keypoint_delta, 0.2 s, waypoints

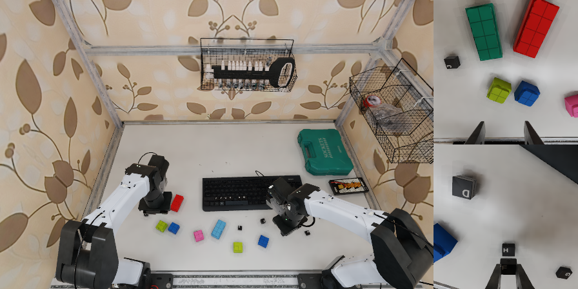R 237 859 298, -1 100 -1, 87 1 50, 14. L -210 802 340, 0 100 -1, 100 0 -1, 36. Camera 905, -1 78 63, 100 1 0

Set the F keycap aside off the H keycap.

R502488498513500504489500490 L500500500495501500504501500
